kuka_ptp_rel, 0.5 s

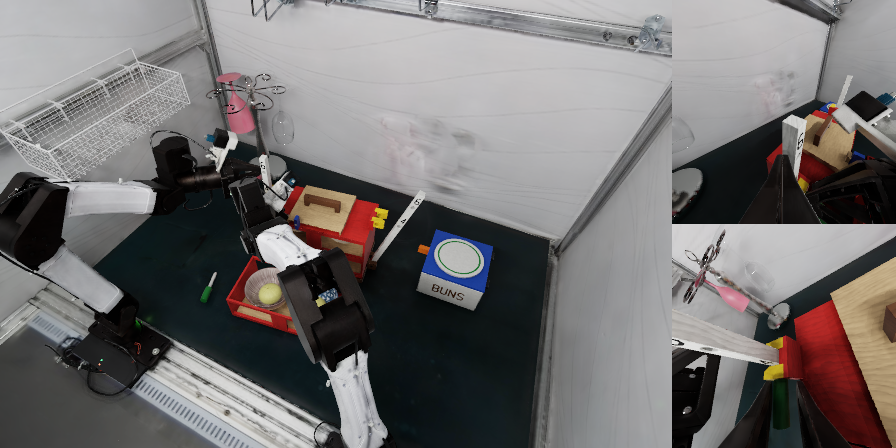R joints 56 116 88 0 22 56, 376 146 192, 76 48 -44, 11 -77 -63, 28. L joints -2 83 44 31 42 5, 407 182 255, 72 -69 -9, -69 -72 1, 0. Camera -134 -299 817, 61 30 -73, 44 -90 0

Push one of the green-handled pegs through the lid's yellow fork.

R: PTP_REL {A1 -0.45, A2 -0.21, A3 -0.20, A4 0.08, A5 -0.43, A6 -0.24}
R: GRIP(29.8)
